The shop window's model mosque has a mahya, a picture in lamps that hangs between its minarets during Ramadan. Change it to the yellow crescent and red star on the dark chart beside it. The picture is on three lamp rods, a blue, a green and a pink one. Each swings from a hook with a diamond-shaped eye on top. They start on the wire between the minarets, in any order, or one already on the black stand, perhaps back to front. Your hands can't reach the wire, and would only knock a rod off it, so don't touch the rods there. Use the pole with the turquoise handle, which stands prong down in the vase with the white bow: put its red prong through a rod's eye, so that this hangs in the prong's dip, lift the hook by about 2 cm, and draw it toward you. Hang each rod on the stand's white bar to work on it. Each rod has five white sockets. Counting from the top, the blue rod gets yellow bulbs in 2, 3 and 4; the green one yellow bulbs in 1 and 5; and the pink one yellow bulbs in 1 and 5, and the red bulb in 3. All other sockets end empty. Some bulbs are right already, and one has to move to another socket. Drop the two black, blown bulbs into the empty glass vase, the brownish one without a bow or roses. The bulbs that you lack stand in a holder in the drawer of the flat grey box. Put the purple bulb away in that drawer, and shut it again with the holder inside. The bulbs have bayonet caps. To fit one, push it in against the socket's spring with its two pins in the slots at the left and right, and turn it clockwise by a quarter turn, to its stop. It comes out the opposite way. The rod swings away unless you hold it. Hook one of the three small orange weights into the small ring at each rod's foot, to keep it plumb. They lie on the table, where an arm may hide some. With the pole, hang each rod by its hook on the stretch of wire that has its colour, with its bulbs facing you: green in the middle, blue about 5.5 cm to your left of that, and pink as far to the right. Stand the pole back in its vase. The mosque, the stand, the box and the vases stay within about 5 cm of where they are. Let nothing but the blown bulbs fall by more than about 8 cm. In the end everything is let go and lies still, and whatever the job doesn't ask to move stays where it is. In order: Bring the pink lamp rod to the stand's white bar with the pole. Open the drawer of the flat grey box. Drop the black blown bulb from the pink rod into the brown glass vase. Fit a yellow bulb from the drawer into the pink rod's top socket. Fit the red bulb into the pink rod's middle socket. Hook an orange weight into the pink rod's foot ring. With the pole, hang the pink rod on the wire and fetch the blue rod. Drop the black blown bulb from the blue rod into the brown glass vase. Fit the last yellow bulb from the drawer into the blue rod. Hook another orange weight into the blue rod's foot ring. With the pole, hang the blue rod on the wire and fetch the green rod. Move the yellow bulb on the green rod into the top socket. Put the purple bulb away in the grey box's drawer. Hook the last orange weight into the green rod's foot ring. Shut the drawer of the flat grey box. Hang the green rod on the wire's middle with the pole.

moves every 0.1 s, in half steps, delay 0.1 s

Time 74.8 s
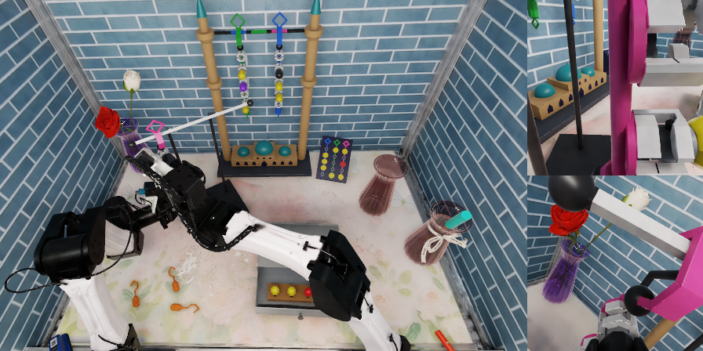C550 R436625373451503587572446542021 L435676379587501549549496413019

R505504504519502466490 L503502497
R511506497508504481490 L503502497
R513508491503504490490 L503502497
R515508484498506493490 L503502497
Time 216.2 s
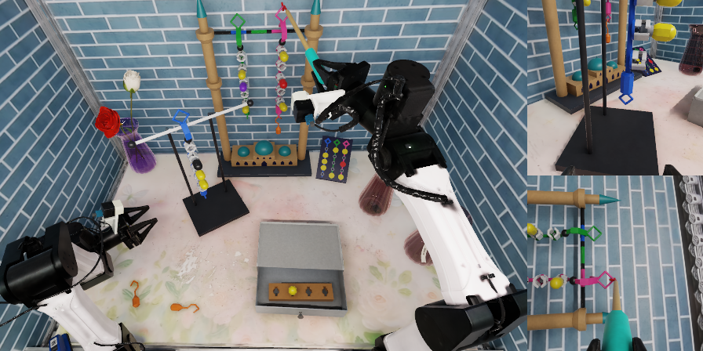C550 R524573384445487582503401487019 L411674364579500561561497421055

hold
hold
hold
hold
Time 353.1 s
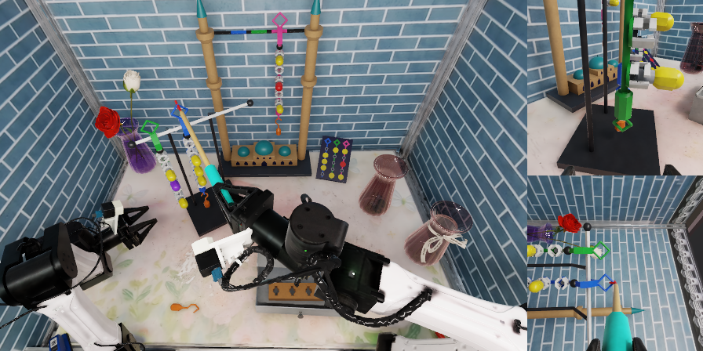C550 R476597326425492565504400493019 L411674364579501562562498421055

R504490499
R503494497
R503498497
hold
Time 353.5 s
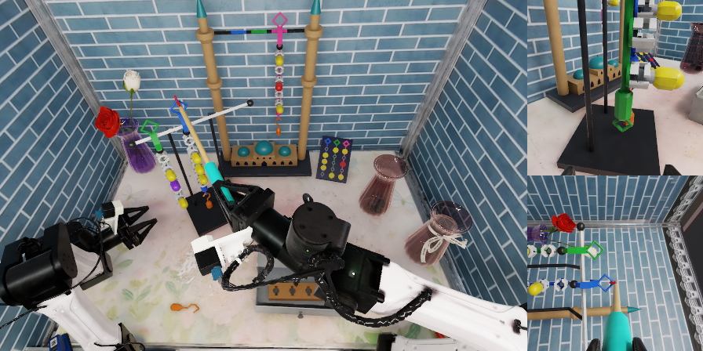C550 R476595326425490565506401492019 L411674364579501562562498421055

hold
hold
R499504498
R498506499
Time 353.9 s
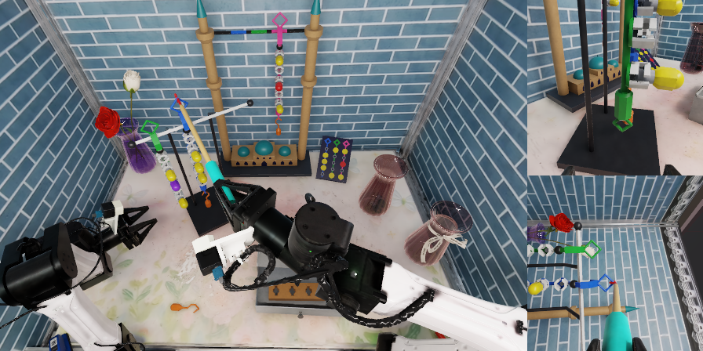C550 R477594326425489565507401491019 L411674364579501562562498421055

R498506501
R498506501
R498506499
R498506499
R498506501
R498508499
R499510498497500497490
R502510494
R508512494497500495490
R514512490498500493490
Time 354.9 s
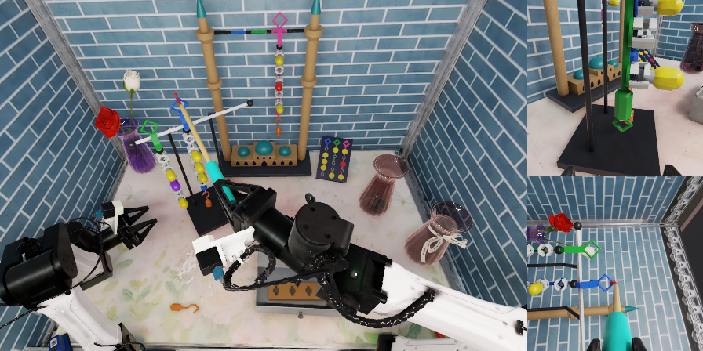C550 R477594326425489565507401491019 L411674364579501562562498421055

R515514484496500493490
R519514479497498491490
R520516475497498491490
R525518472497498491490
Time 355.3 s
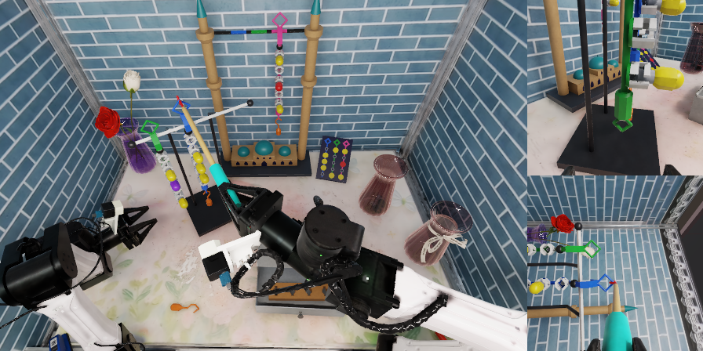C550 R480593323424490564506401491019 L411674364579501562562498421055

R526522470495498488490
R526522468495498488490
R526524468496498486490
R530524471496496486490
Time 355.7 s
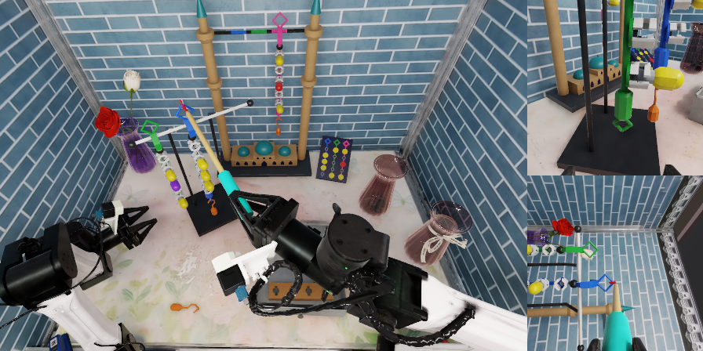C550 R485592317422490562506401491019 L411674364579501562562498421055

R532524476496496486490
R536520486496496486490
R535520488496496486490
R535516494496494486490
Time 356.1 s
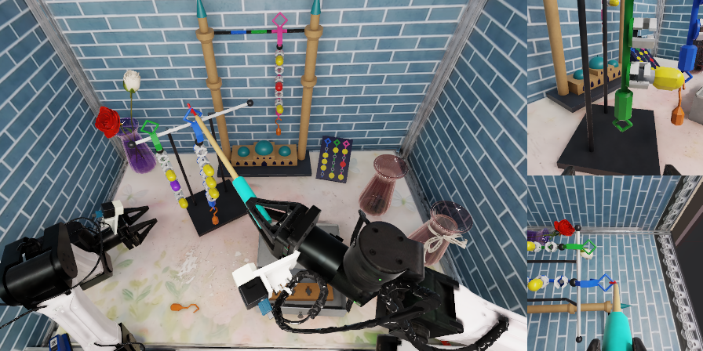C550 R492590313421491560505401491019 L411674364579501562562498421055

R538508499495492488490
R544498507497492491490
R548484506497490495490
R553472510498490499490
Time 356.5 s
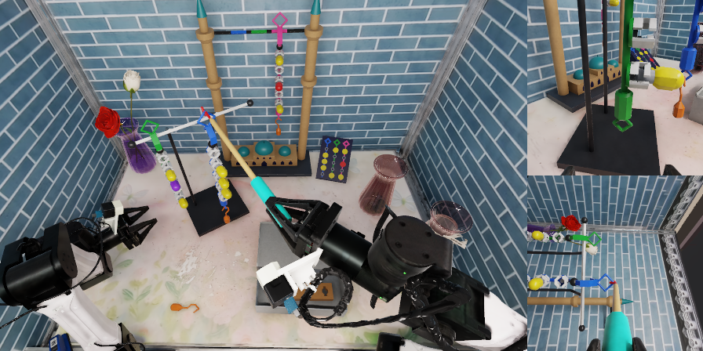C550 R500590314420494560501400491019 L411674364579501562562498421055

R557466513499490502490
R555464517499490504490
R552466520497490503490
R529478507496488501490
